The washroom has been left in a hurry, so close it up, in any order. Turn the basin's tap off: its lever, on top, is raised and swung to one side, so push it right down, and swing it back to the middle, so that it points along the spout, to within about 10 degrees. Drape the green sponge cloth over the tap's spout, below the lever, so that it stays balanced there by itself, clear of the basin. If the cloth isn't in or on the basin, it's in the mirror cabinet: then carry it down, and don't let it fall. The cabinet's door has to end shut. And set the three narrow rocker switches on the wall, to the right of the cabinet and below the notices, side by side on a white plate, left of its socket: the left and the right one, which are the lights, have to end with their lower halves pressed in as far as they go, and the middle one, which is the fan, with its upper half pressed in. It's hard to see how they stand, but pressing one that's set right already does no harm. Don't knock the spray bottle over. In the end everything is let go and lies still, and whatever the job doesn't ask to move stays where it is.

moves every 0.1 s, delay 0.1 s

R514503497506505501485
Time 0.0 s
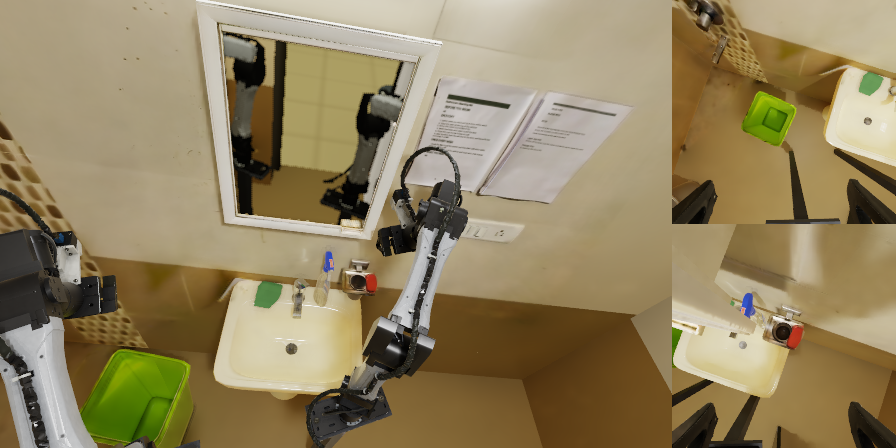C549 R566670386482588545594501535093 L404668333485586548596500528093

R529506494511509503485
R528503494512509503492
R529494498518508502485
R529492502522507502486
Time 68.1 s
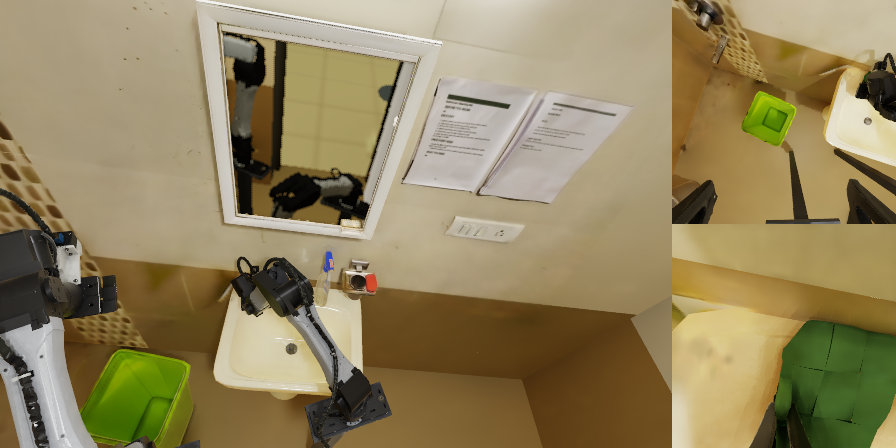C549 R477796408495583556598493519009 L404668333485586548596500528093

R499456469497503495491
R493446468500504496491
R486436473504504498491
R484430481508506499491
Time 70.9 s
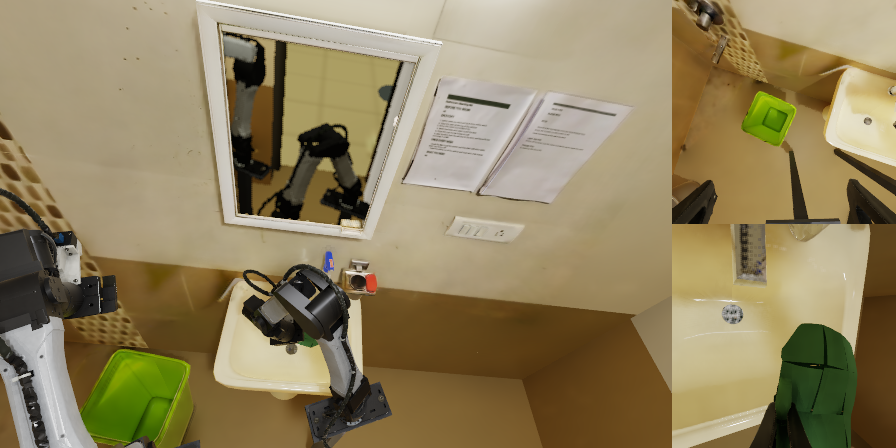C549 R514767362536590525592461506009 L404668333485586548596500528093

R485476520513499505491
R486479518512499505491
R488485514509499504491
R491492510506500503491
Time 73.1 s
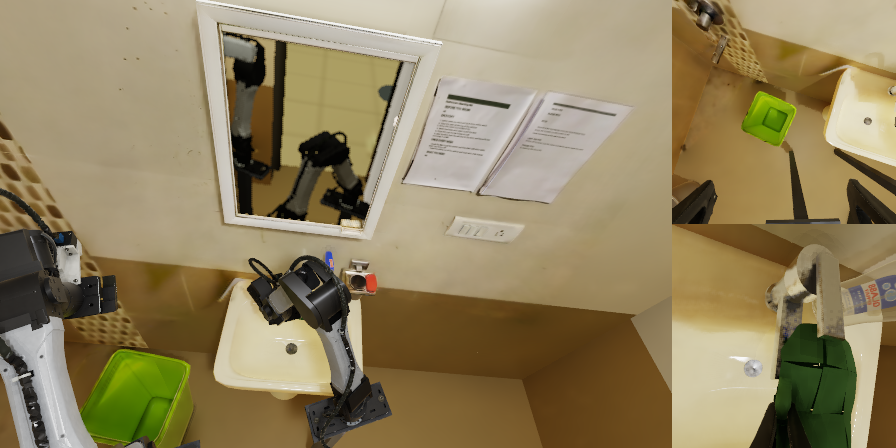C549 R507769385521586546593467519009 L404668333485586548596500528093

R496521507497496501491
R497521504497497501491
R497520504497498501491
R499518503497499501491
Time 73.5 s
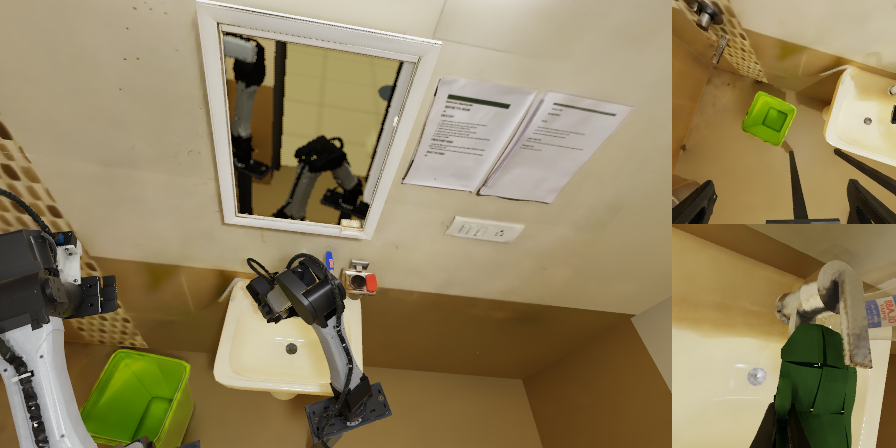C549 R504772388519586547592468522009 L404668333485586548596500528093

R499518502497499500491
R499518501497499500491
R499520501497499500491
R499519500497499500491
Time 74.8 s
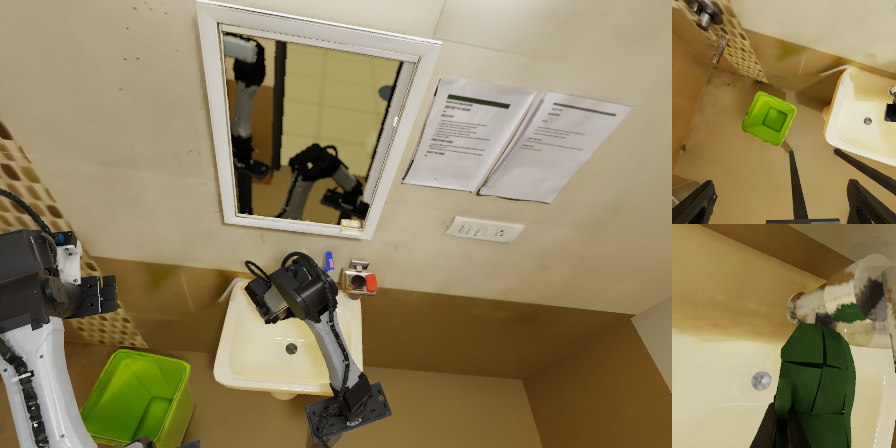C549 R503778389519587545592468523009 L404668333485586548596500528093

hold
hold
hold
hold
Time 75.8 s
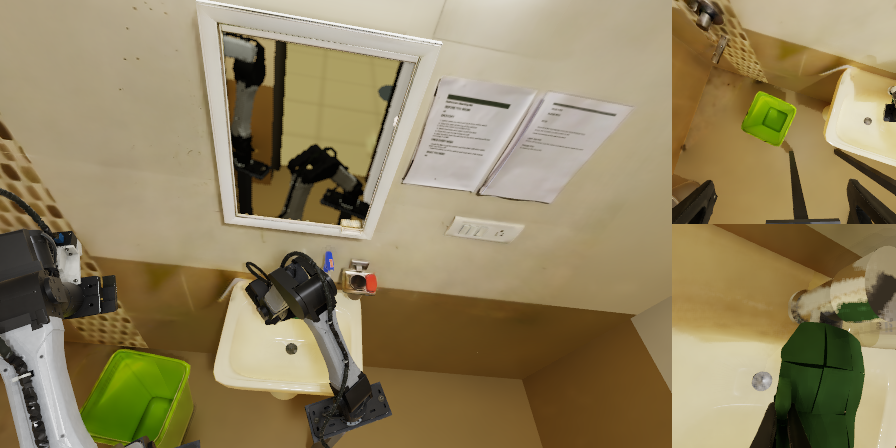C549 R503780389519588544592469524009 L404668333485586548596500528093

hold
R499500500500500500490
R499500500500500500489
R499500500500500500494
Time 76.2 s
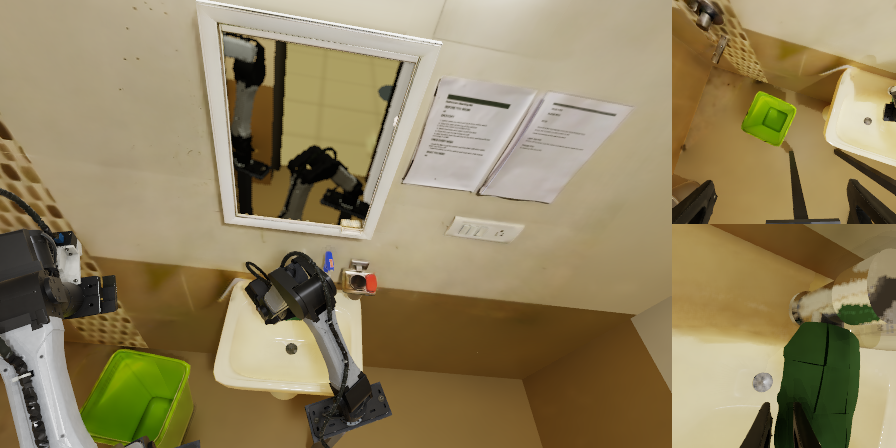C549 R503780389518588545592469524014 L404668333485586548596500528093

hold
hold
hold
R500500499500500500512
R500500499500500500512
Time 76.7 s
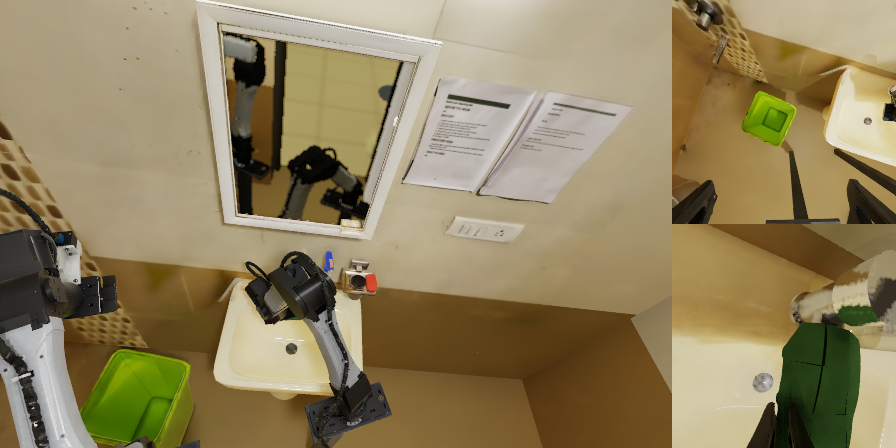C549 R503780390518588545592469524014 L404668333485586548596500528093

R500500499500500500506
hold
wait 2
R500492497500501502500
R498485495501502505500
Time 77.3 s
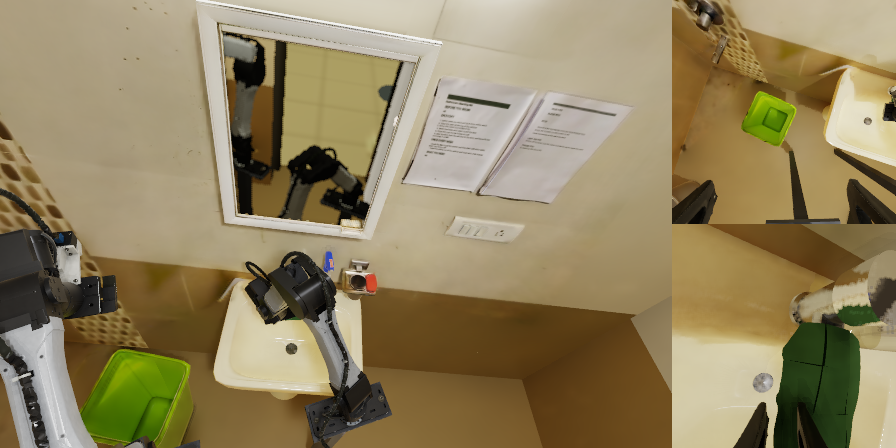C549 R503780390518588545592469524023 L404668333485586548596500528093

R498476491502503507500
R496467490503504510500
R494458489506506514510
R494455485508507515510
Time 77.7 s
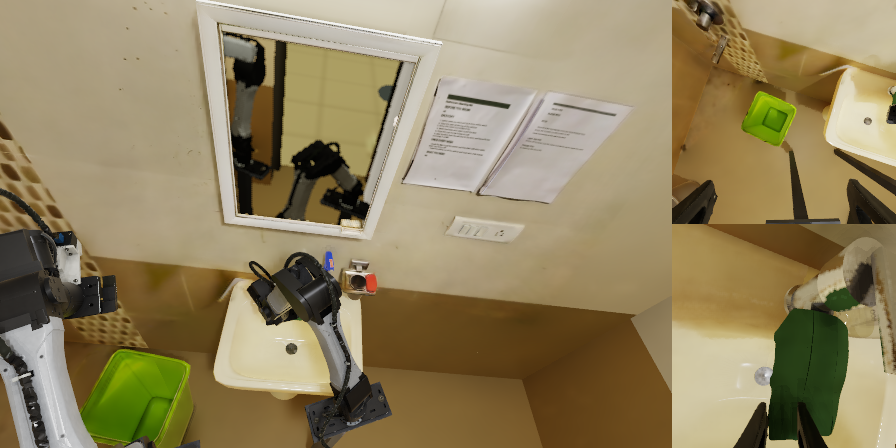C549 R504775387516588545594473520025 L404668333485586548596500528093

R496454478510508517517
R496453476512509519512
R496451476513510521518
R495449478514511522512
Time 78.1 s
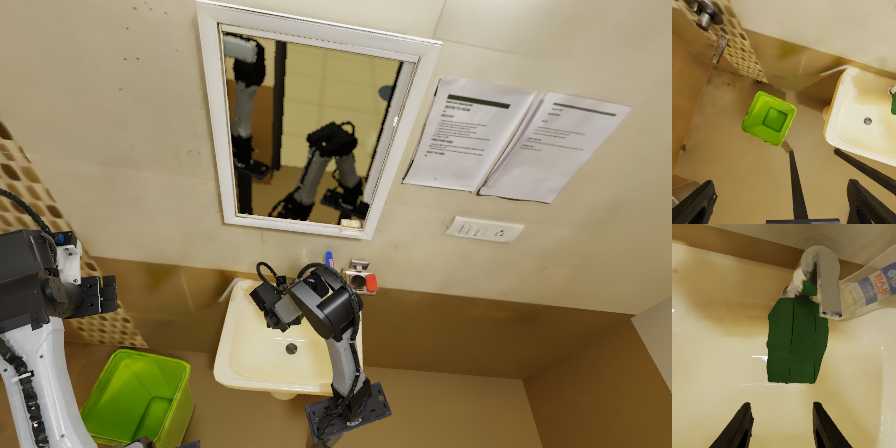C549 R504763378507586551598485512046 L404668333485586548596500528093

R495462488511509516506
R496477497508507510500
R500491502505505504500
R502495501503503502500
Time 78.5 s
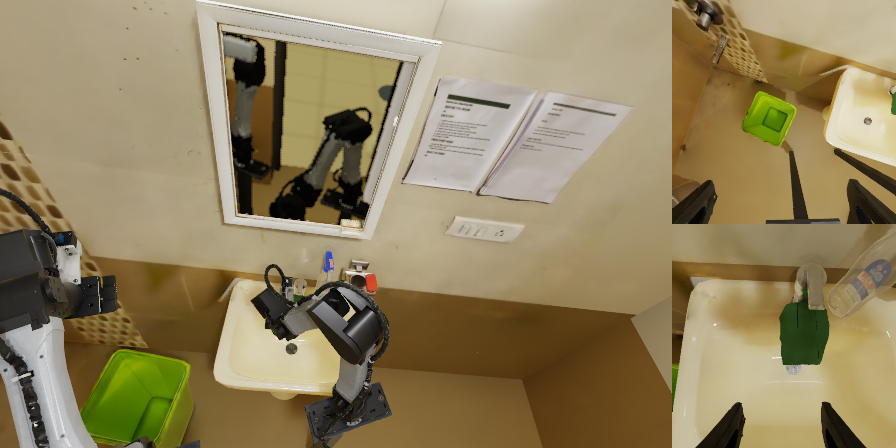C549 R502754374498581558600500505055 L404668333485586548596500528093

R502495501503502501500
R502495501503501500500
R501495502503501500500
R500494502503501501500
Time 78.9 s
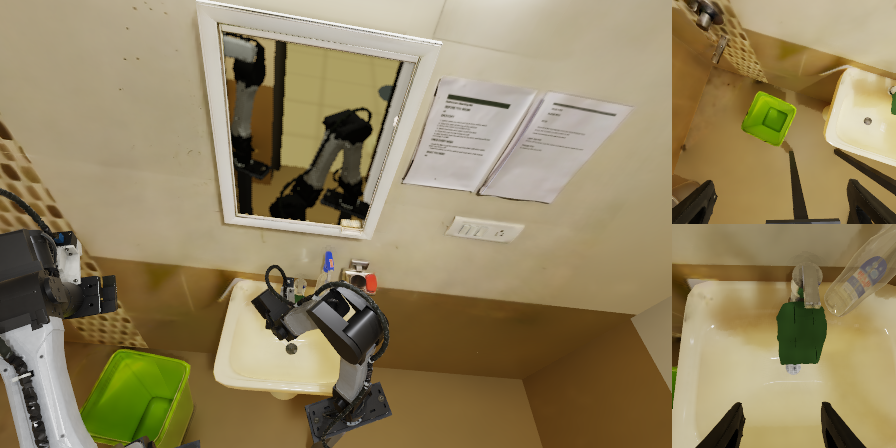C549 R503754374499581558600500503055 L404668333485586548596500528093

R499494502
R499496502
R499498501
hold
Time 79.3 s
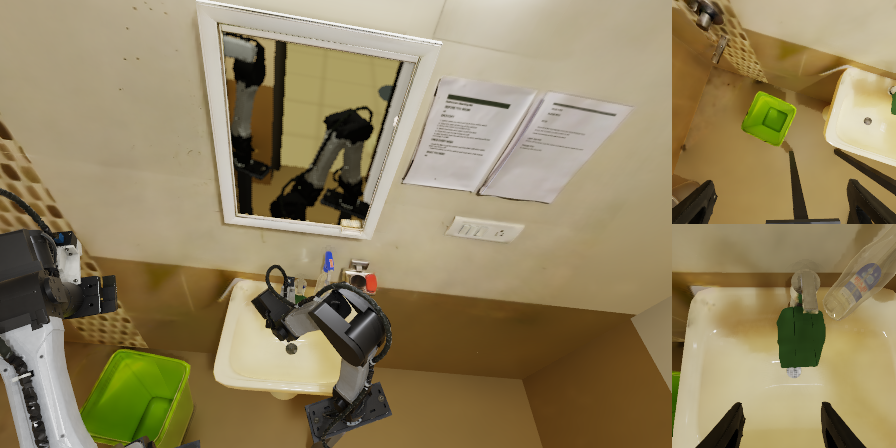C549 R503753374498580561600501502055 L404668333485586548596500528093

hold
hold
hold
hold
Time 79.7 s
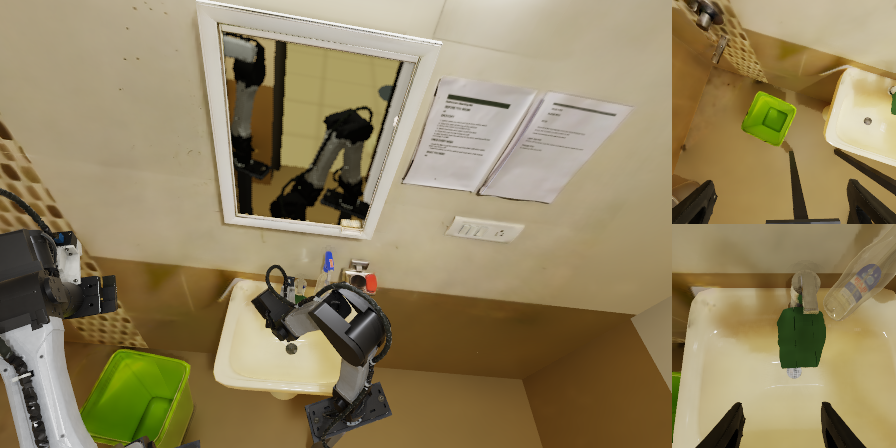C549 R503753374498580561600501502055 L404668333485586548596500528093

hold
hold
hold
hold
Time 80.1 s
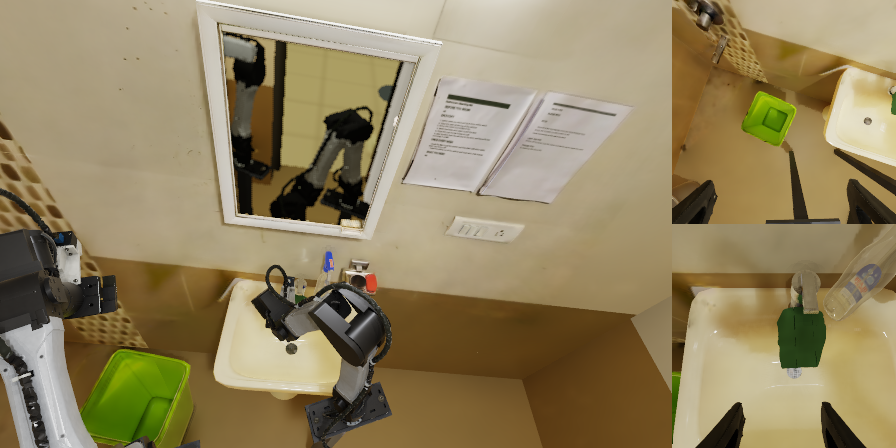C549 R503753374498580561600501502055 L404668333485586548596500528093

hold
hold
hold
hold
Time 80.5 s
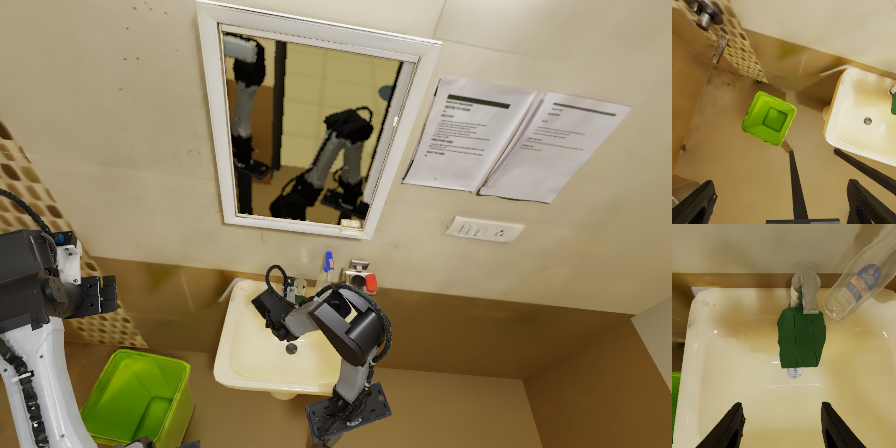C549 R503753374498580561600501502055 L404668333485586548596500528093

done
